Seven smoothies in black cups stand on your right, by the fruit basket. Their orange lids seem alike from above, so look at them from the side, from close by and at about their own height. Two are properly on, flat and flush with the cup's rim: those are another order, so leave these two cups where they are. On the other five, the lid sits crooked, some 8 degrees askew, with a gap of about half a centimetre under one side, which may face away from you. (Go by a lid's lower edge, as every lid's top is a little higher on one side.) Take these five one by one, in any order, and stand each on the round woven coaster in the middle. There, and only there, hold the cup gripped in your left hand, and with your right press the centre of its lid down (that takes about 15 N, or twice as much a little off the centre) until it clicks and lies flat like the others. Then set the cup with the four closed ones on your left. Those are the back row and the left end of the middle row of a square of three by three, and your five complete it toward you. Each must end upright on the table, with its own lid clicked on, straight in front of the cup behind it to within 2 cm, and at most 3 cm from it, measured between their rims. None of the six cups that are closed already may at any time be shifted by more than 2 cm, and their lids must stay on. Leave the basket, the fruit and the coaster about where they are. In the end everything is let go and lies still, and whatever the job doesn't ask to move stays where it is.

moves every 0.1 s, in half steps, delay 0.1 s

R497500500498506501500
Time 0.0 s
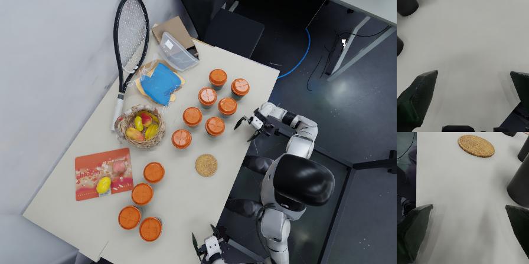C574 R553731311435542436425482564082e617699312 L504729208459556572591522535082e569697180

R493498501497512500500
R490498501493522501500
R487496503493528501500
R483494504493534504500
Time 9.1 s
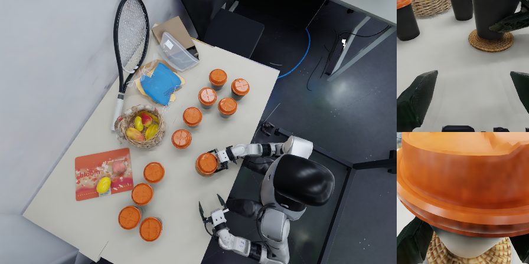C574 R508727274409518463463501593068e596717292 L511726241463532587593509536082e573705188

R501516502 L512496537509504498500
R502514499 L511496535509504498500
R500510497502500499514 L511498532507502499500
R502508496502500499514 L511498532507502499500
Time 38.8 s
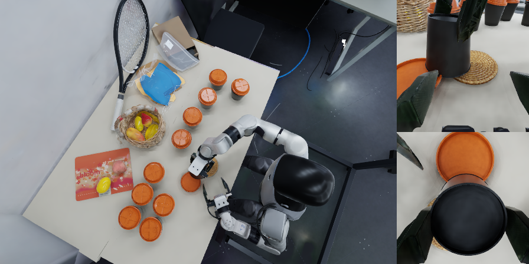C574 R501723272475588461418502557066e548678309 L516725258467517593594500534081e574713197

R501490502
R501482502
R501470502
R503462500
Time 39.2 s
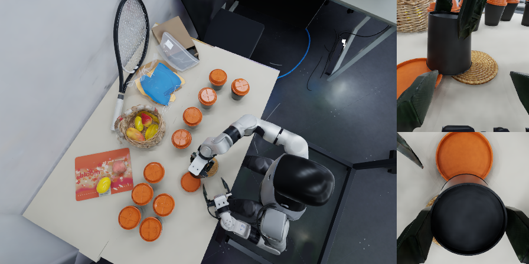C574 R502721272475589462418502558066e548676309 L516725258467517593594500534081e574713197

R503456500
R504456499
R503470497
R502484496
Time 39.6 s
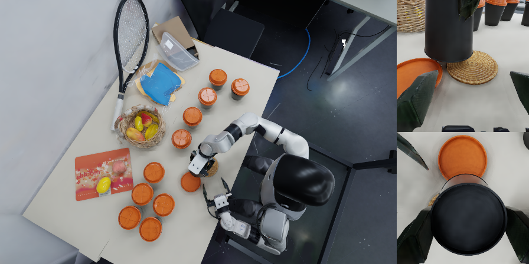C574 R502715273475589463418501558066e548673309 L516725258467517593594500534081e574713197

R502492496
R500492497
R500492497
R499492496
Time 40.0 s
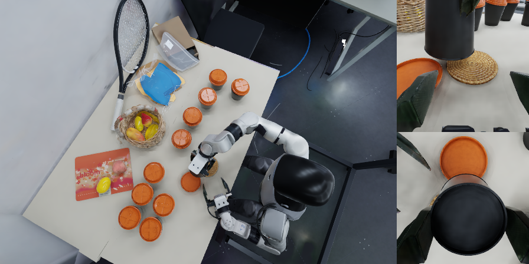C574 R502714273475589462418502558066e548672309 L516725258467517593594500534081e574713197

R500494497
hold
hold
hold
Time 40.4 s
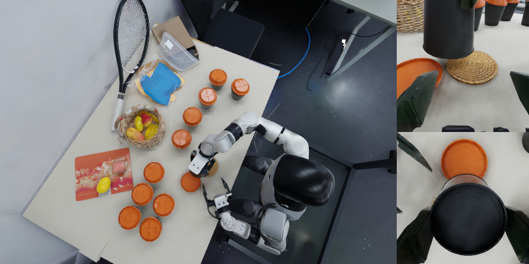C574 R502713273475589462418502557066e548672310 L516725258467517593594500534081e574713197

hold
R501486504494500505490 L500494500505500496500
R505474509491500508490 L499490498508500491500
R508468509483500514490 L496484498514500483500
R511472504477500516490 L496478498520498478500
R510474502471500524490 L496476498525500474500
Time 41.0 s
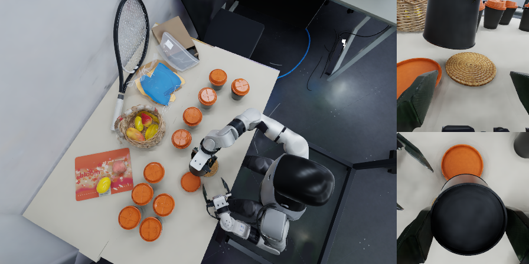C574 R503710275470585457419501558066e551673314 L516724258468515593594493533081e574713197

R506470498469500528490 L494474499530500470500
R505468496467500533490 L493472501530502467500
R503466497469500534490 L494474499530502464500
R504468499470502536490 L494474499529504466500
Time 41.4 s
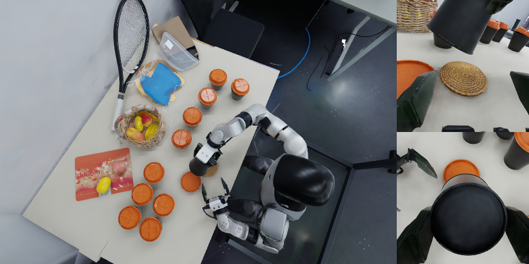C574 R504706276458571444420500560063e559679321 L515719258470505595591473530081e572714198

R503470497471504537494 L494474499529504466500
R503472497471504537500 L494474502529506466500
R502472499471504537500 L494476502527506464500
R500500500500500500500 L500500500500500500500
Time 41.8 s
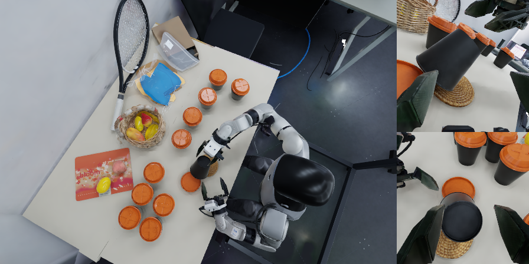C574 R506704277444551435422495563055e568687324 L514715259473496596585452521081e570715199

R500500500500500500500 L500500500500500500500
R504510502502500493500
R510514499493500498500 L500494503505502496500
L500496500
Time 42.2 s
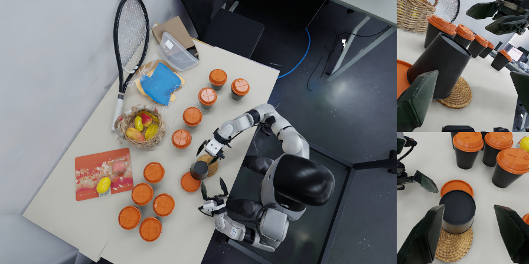C574 R505703277443549435423494563055e570688325 L514715259473495596584450521081e569715199

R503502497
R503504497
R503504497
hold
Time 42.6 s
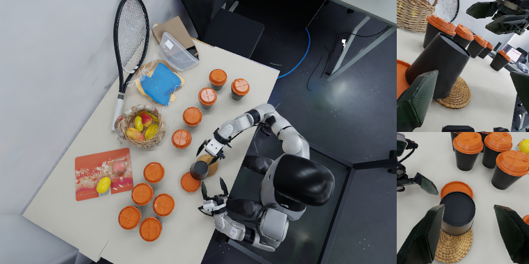C574 R505703277442548434423494563055e570688325 L514715259474495596584449520081e569715199

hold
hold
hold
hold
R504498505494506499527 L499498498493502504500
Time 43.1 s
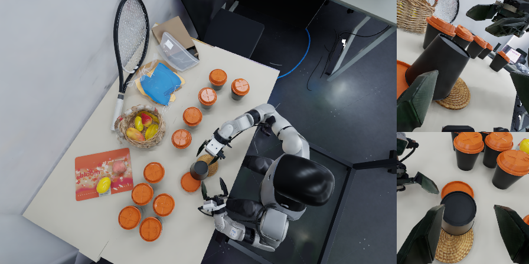C574 R506703277443548434423495563055e571689325 L514715259473494596584449520081e569715199

R506496508488514502527 L496496498485502507500
R510492512484522503516 L493492498477504514500
R513488515481526505500 L490490498474506516500
R516486516480530507500 L487490497469508518500
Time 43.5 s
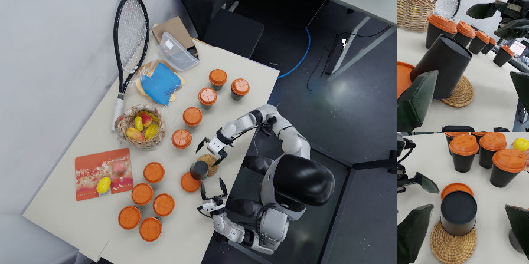C574 R507703278436543436429499570081e575692325 L513714259476502597586455523081e566714197

R517484517478532508500 L487492497464510520500
R516480516476530512500 L485492497463510521500
R516480516476530512500 L485494497463510521500
R514480514476530515500 L485494497464512520500
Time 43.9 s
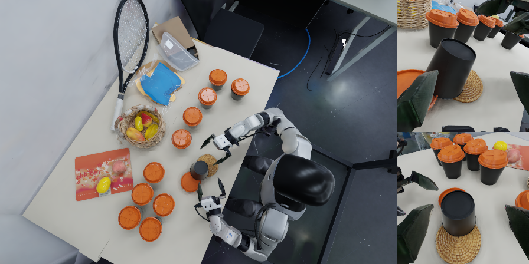C574 R510702281423532444444508582081e584698323 L511712258481520596593471524081e558710192

R516482513476530515500 L483496496464514520500
R517484514477530516500 L482498497465514521500
R517484514479530515500 L483500498465514521500
R517484514480530517500 L482500500465516521500
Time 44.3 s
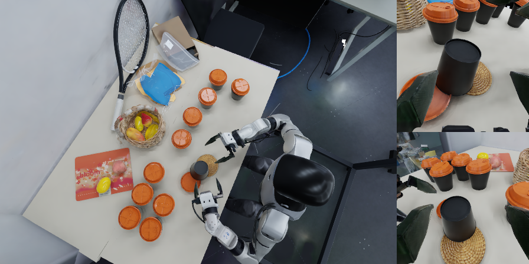C574 R513700284412519456459518590081e593704319 L508711259487537592597487519081e547705189

R516484513480528519500 L480500498464516520500
R519486513480528519500 L479502497469516516500
R519488510481528521500 L479506497470512514500
R521490506481526521500 L479504497477510514500
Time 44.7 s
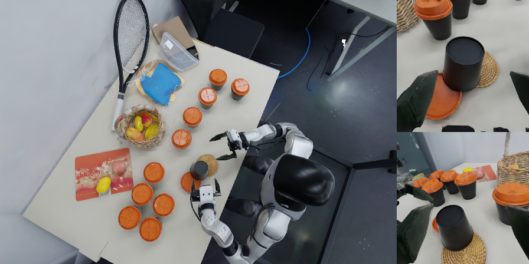C574 R516699288404504473475527593081e602709311 L507710259493553585600501508081e538698189

R519490505481526521500e541512450 L482504497482508513500
R520490499484522521500e535508455 L483502496490502506500
R519494497485520520500 L486498496497498505500
R516496494487514516500 L486498496
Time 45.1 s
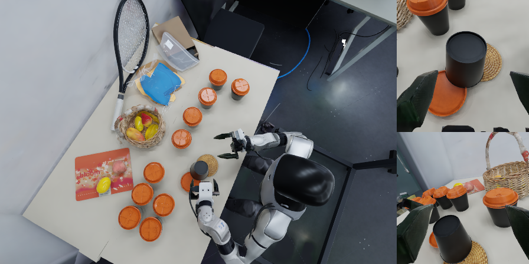C574 R519697291401490491488535593081e609711302 L506711260496560580600506501081e534694190

R515496493489512515500 L486496496499496506500
R515496493490512516500 L485494497499496506500
R514498491489512515500 L487494497
R514498488490508513500 L490496498
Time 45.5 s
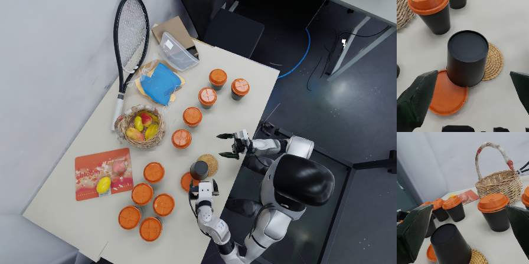C574 R521697293402480503495540591081e612712295 L505711259495561579600507502081e534694190

R510498484494502508500 L495498497
R506500482
R503500482
R503502482
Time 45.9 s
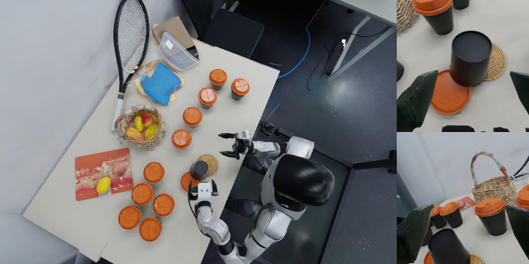C574 R522696294403476508497542591081e613713291 L504710259493560579600508503081e534694190

R503500482
R502500480
R503500485
R501500492
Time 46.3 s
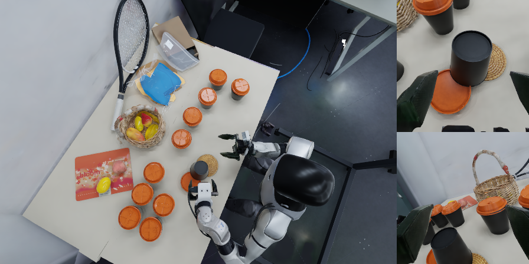C574 R523696292403476507496542591081e613712291 L504710259493561579600508503081e534694190

R502500496
hold
hold
hold
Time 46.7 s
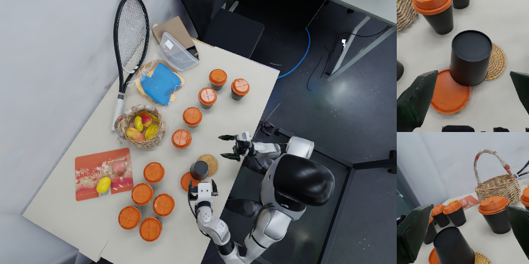C574 R523696291403476506495543590081e613712291 L504710259493561579600508503081e533694190

hold
L498510517
L499522533498500501500
L497534549
L500542550497500500500
